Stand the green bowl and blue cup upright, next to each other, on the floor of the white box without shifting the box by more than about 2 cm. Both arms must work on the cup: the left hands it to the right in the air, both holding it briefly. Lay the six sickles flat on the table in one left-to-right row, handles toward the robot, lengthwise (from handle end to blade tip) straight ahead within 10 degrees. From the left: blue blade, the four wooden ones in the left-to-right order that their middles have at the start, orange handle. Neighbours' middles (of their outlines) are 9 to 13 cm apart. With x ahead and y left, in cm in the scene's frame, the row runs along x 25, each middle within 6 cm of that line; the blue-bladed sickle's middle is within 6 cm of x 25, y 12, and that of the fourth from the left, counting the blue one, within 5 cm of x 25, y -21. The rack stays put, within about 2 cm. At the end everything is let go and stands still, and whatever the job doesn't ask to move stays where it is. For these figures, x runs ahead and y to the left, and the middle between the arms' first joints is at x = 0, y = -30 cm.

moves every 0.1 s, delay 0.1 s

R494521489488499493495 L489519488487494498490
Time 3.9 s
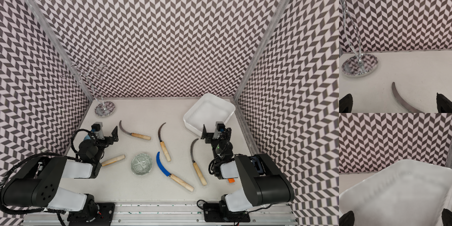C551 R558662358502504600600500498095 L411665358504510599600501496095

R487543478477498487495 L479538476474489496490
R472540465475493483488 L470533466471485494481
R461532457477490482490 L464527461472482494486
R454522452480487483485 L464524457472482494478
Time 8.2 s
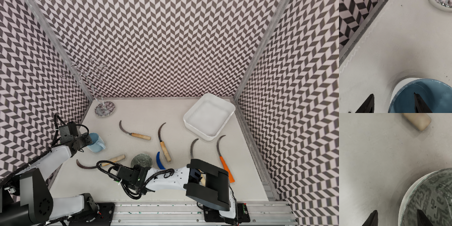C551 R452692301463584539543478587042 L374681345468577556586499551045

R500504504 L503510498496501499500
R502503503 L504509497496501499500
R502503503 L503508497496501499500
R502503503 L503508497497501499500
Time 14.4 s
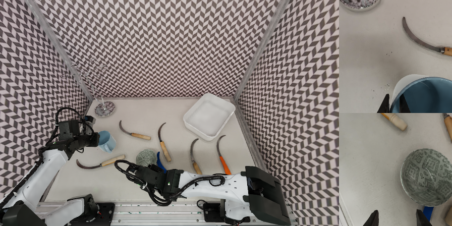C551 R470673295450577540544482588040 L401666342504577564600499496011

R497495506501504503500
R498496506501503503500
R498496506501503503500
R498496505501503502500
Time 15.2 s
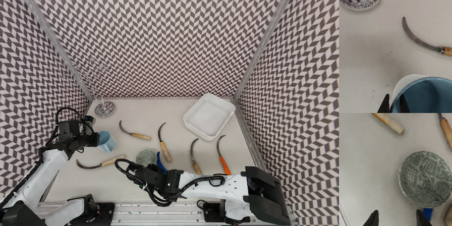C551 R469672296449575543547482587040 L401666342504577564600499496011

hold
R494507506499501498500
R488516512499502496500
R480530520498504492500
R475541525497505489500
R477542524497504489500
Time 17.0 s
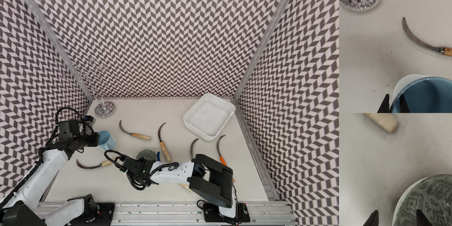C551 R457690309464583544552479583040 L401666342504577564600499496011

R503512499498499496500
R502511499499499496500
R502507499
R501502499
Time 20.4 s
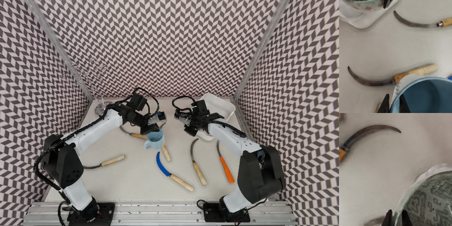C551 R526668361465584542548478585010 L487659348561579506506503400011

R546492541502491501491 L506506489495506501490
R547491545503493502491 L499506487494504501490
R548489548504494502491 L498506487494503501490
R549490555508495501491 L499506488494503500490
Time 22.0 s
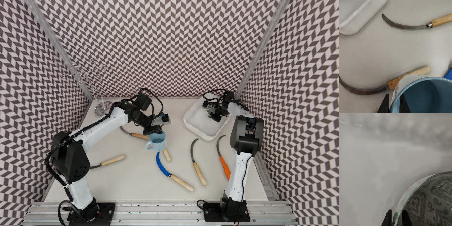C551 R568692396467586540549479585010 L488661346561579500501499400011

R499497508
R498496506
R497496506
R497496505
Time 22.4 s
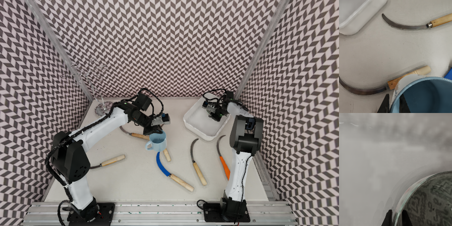C551 R568692397467586540549479585010 L488661346561579500501499400011

R497496505
R498496504
R498497503
R498497502
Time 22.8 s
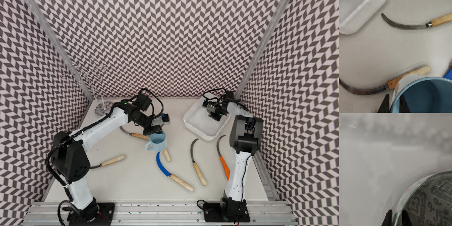C551 R568692398467585541550479584010 L488661345561579499501499400011

R498498501
R498499500
hold
hold
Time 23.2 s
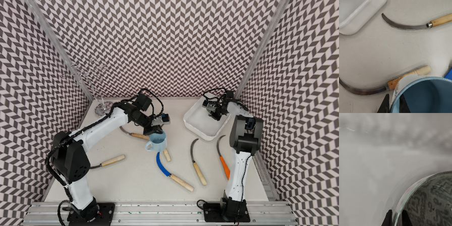C551 R568691398466585541550479584010 L488661346561579500501499400011

hold
hold
hold
R500500499500500500535
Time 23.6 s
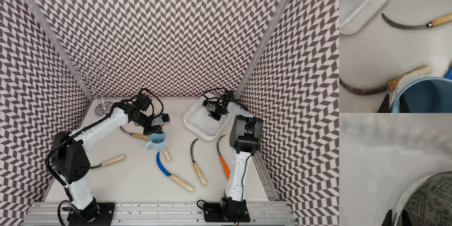C551 R567691398466584541550479584010 L488661346561579500501499400011

R500500499500500500535
R500501499500500499525
R500502497
R501502497
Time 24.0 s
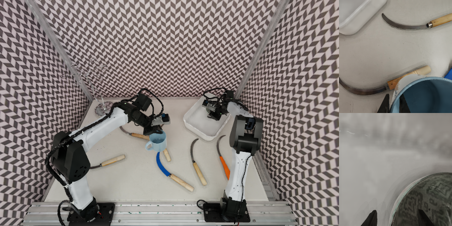C551 R567691399466584542550478584043 L488661346561579500501499400011

R501502496
R504489494501501500500
R505476491503502500500
R500456484507502502500
R495435481511502503500
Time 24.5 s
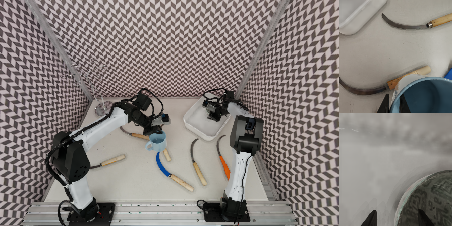C551 R567689396466584542550479584043 L488661346561579500501499400011

R477433471510500507500
R461441463508497509500
R449457454503495510496
R441468450500494511500
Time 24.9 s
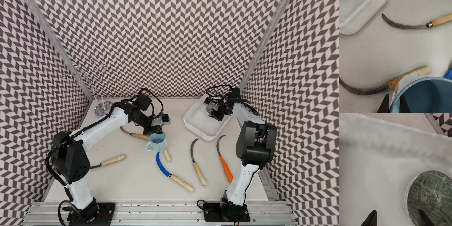C551 R560670384461578549551474582043 L488661346561579500501499400011

R440470449500494510495
R444468449500495510500
R446465450500495509500
R446466450500495509500
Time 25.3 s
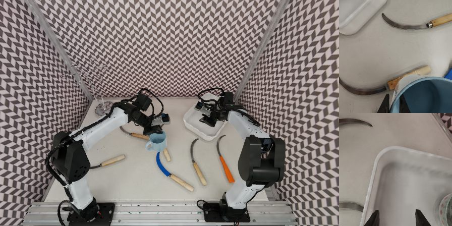C551 R541661368451575545546478586038 L488661346561579500501499400011

R447469449499496509495
R448473447498496508495
R450475447500493506500
R451476446502489503500
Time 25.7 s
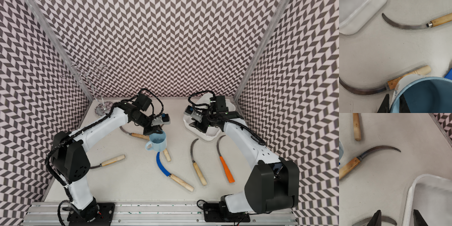C551 R522651351441569542539479590034 L488661346561579500501499400011

R455477450500496503500
R458478456498504504500
R459479456498500504500
R458480455500494504500
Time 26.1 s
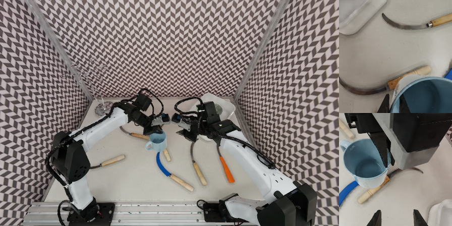C551 R505642334434565536530479593034 L488661346561579500501499400011

R468484466501494503500
R477488475501497503500
R491492490
R498494498501504501500
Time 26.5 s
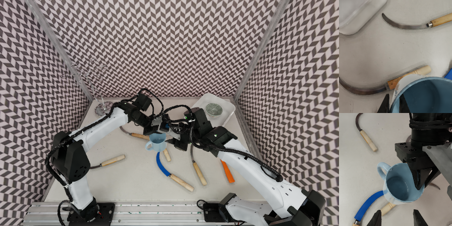C551 R495638324429563530522480595034 L488661346561579500501499400011

R501496502501504501500
R501496503502503500500
R501496502502502500500
R501496502502502500500
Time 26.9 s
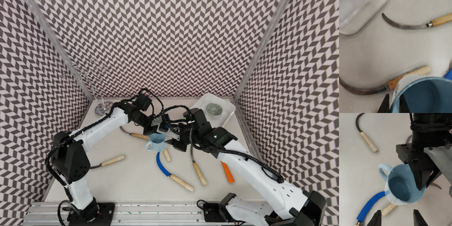C551 R495638324429564531524481595034 L488661346561579500501499400011

R500496502
R500496501
R500497501
R499497501
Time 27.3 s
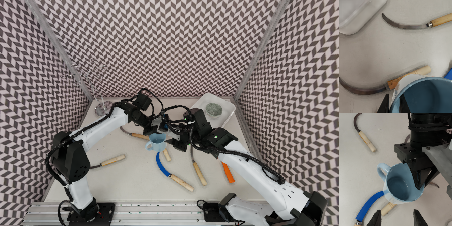C551 R495638324430564532525480595034 L488661346561579500501499400011

R499498501
hold
hold
R492508501498498499500
R484517502496497497500
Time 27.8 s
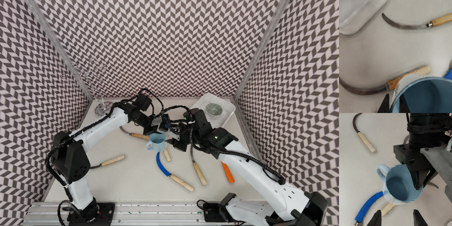C551 R495637324430563533525479594034 L488661346561579500501499400011

R473532504492495494500
R466542507489494491500
R468542508489495491500
R474537507490496492500
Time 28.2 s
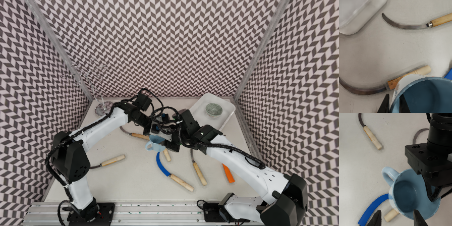C551 R485649325433571521518487598034 L488661346561579500501499400011

R482529505493498495500
R486523503494498496500
R490519502495498496500
R491516502496498497500
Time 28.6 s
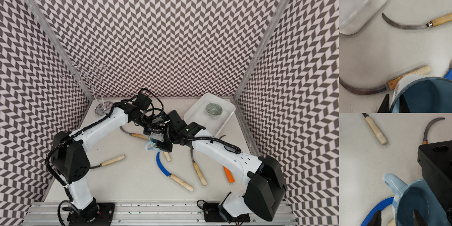C551 R480656326436575515515492599034 L488661346561579500501499400011

R493514501496499497500
R495514500496499497500
R496510500497499498500
R498509500498499498500
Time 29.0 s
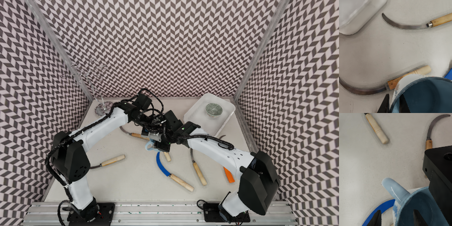C551 R478659327437577513514494599034 L488661346561579500501499400011

R499507500
R499507500
R499507500
R499507500
R499506499
R499504499
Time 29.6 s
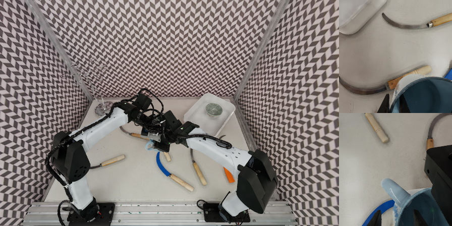C551 R478660327438577513514495599034 L488661346560580500501499400011

hold
hold
hold
hold
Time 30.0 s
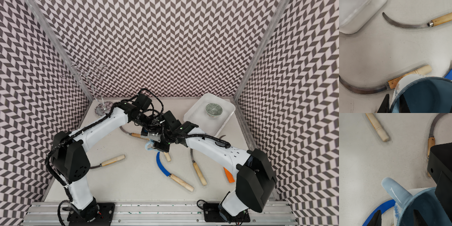C551 R478660326438578512514495599034 L488661346560580500501499400011

hold
hold
hold
hold
R501499500500500500467
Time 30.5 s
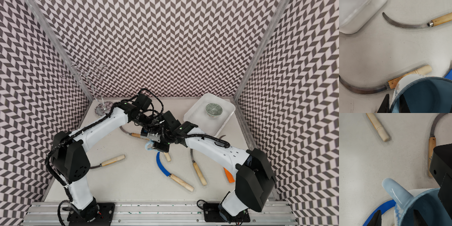C551 R478661326438578512513496599034 L488661346560580500501499400011

R501499500500500500467
R502501498499500500487 L501498501
R501500498499500500488 L500498502
R501500498499500500488 L500498502
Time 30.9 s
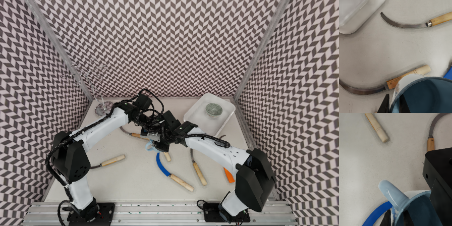C551 R478660327438578512514495599013 L488661345560580499501498400011

R501500498499500500488 L500498501
R501500499 L501498501
L501498501
L501498501
L501498501
L501498501
L501498501
L501498501
R501500498 L501498501
R501500498 L501498501
L501498501
L501498500
hold
L501498501
L501498501500500499534
L501498501500500499534
L500499500500500499525
R499499504 L498501499
R499499504 L498501499
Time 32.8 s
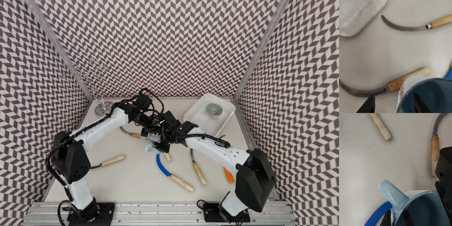C551 R478661325438578510513498599013 L489661345562579500501499400044

R499499504 L499501498
R499499504 L490491502
R499499504 L481481506
R514497502 L460473512
R530497499 L443472514
R550494492498502498490 L434486520499489505500
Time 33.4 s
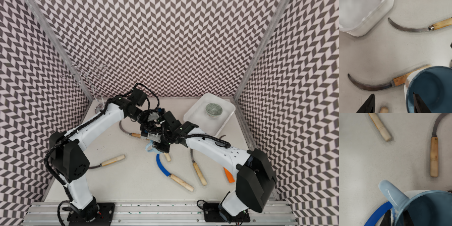C551 R481661325439578511514497599013 L480652352564577503504501400044

R561490486494503497490 L434496524499477507500
R550477500497508501490 L445505509497470508500
R535468516500512505490 L450510496495464509500
R531473537502518507490 L454513486494461509500
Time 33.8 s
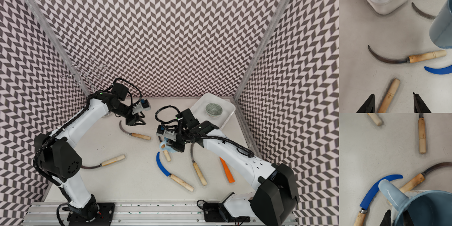C551 R499655328440578518525497597013 L462653356558580515529497404044

R534478553503523508490 L453514488494458509500
R542482565505528508490 L452516490494456509500
R544483571506529508490 L450517491494454510500
R546487574506530507490 L450518490495453510500
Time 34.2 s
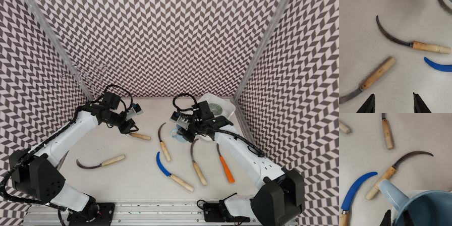C551 R513651344443574536551496586013 L451657349545585527562492422044

R549491574505531506490 L449518489495453510500
R553488578507533506490 L449517489496453510500
R555483582510535506490 L449517488496454510500
R554488582513535506490 L450518487495455510500
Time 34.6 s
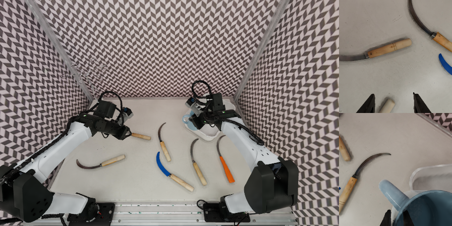C551 R531650366455570556576497565013 L440661344527589536589492454044

R552496578514534507490 L450518484495457510500
R541526557506528505490 L454517484495462510500
R532550539499523504490 L457517482495467510500
R521560522494516502490 L467515483495477509500
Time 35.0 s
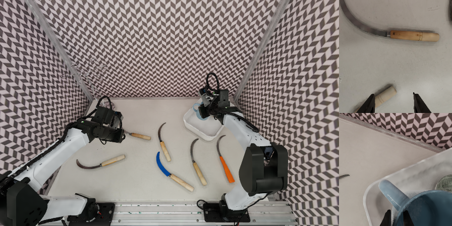C551 R544656383471565570592497540013 L431666340511592537599493488044

R514561513492512501490 L474514483494486508500
R509544511494508501490 L480509487495492508500
R507532511497506500490 L483507489497495507500
R506522510498504500490 L484505491498496507500
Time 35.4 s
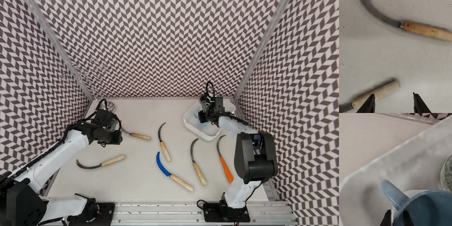C551 R546674384476572565594502533012 L428668337507594534600494497044

R505520508498503500490 L484505492498496507500
R502520504497501500490 L484504493498496507500
R500519500496499500490 L485504493498497507500
R499515501497499500490 L487504493499497507500
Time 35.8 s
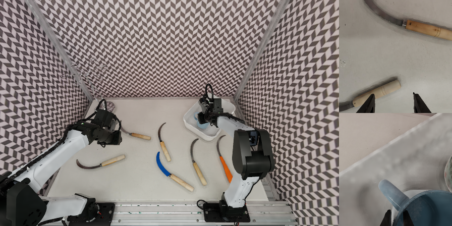C551 R547678384476574563595503532012 L427668337505594533600495498044

R500511501 L488503494499498506500
R500510501 L489503495499498506500
R500509501 L492502496500499505500
R500509501 L494501498500499503500
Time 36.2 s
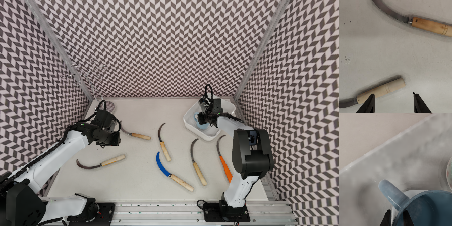C551 R546678384476574563595503532012 L425669336501594533600499500044

R500509501 L497501498
R500508501
R500505501
R501505501
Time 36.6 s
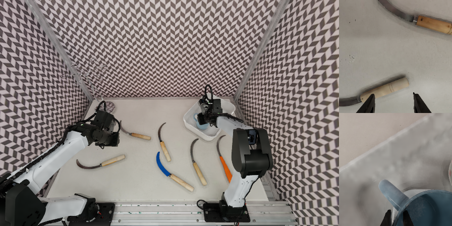C551 R546680384475574562594504533012 L424669335499594533600501500044

R501504501
R501504500
R501503500
R501503499
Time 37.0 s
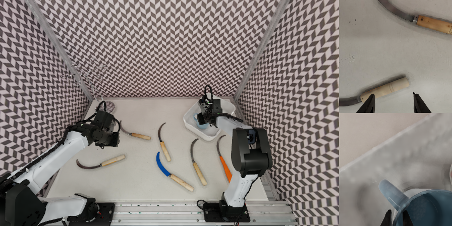C551 R546680385475574562594504533011 L424669335499594533600501500044

R501503499
R501503499
R501503499
R501502499
R501502499
R501502499
R501502499
R501502498499500499522
R501502498499500499522
R501502498499500500518
R500495500
R499493500
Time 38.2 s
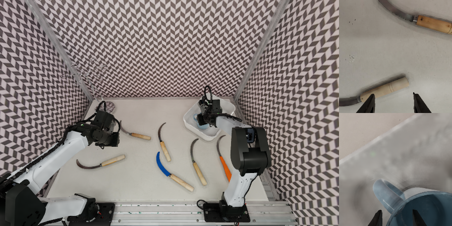C551 R547682384476576560594504533032 L424669335500595533600500500044

R499493500
R500481497504499500500 L495501495498486498500
R501469493507499500500 L489503489496471495500
R495458487509497499500 L484505483494463495500
R487451484511494498500 L480506479493459496500
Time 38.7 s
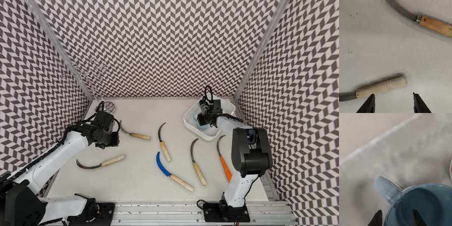C551 R547679382476575562594503533032 L423670333499595530598496518044

R466464482508488497505 L478506479493458497500
R447481480504483496505 L478506479494458497500
R430498477500478496507 L478505480494458496505
R426505475497477495505 L479505481495459496505
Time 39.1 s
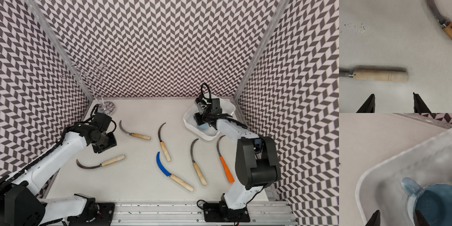C551 R533671377469572561588498547038 L419671329494597524583492555046

R427505476498477495507 L481505481494459496500
R427504479498477496505 L483505480494460496500
R426504482498477496507 L484505480493460495500
R425504483498477497505 L484506479493460494500
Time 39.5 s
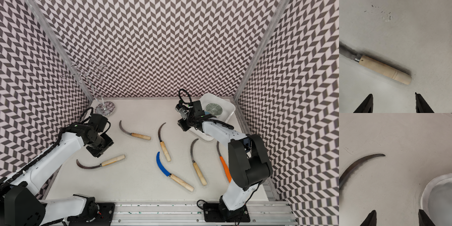C551 R509673368458577549573497568047 L414672325492598518555490583048

R425504480497476497506 L486506479492460493500
R425504478497476498500 L488506478492460492500
R424504477496475498500 L490505478491461491500
R423504476496475499500 L491506478491461491500
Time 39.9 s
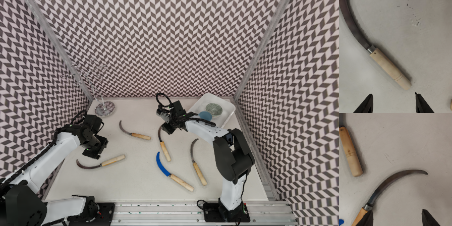C551 R485675363451580535554497584052 L410673321494599511518490598048

R426502479497477500500 L490506478491462492500
R430501482498480501500 L490506478490463492500
R443497492500487502500 L489505479491467494500
R454494501503492503500 L488504481491471495500
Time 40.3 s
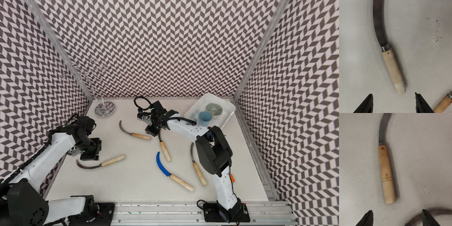C551 R462676359445580523535497594052 L406674318500600506481494598048

R474495502502496503500 L488504485493480498500
R486496501 L487504490495487500500
R493498499 L492504492496494501500
R494498499 L495503493496497501500
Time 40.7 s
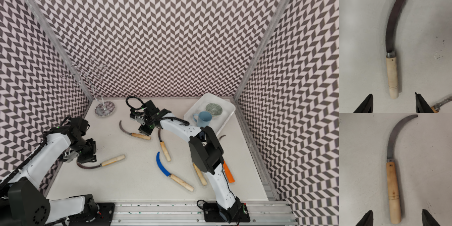C551 R458675359443579523533496594052 L402675317501600504465496593048

R493498500 L498503494496499501500
R493498500 L498502494496499501500
R494498499 L498502494496499501500
R495499498 L498502494496499501500
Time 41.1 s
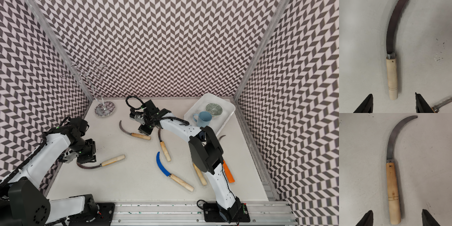C551 R457675360443579523533496594052 L402675317501600504464496593048

R495499498 L498502494496499501500
R496499499 L498502494496499501500
R498499500 L498502495497499501500
L499501496
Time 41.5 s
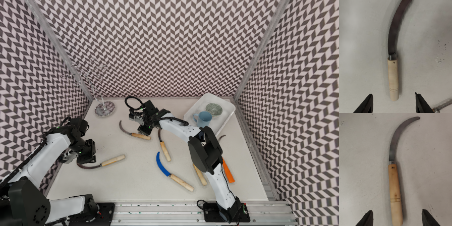C551 R456675359442579522532497595052 L402675316500600502464498593048

L499501498
hold
hold
hold
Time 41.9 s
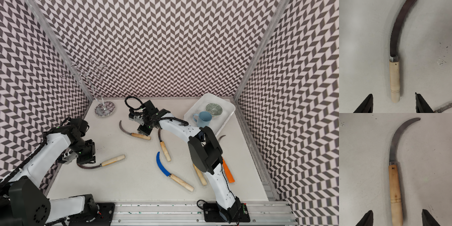C551 R456674359442578522532497595052 L402675315499600501463499593048

L501508523512495500500
L503515546524489501500
L510531539524491500500
L517538526520495500500
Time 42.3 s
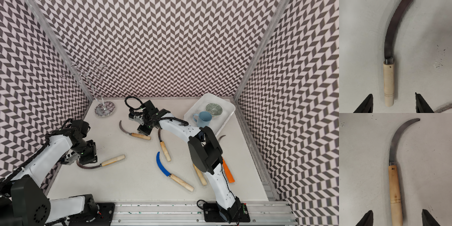C551 R456674359442578523532496595052 L402682319498600509457491590048

L518537513510499499500
L515532510504500499500
L510522514501501500500
L507520512497501500500
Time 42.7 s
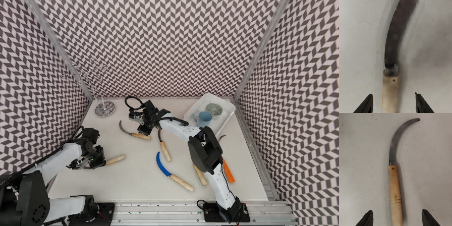C551 R456674359442578523532496595052 L407695318499600509456492590048

L505514511498501500500
L504509512498501500500
L504503511500503500500
L504501509499505499500
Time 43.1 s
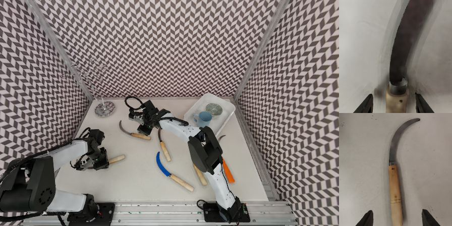C551 R456674359442578523532496595052 L408701317499600500456499590048

L504499508500505499500
L503498508501504499500
L503496507502504499500
L503496507502504499500
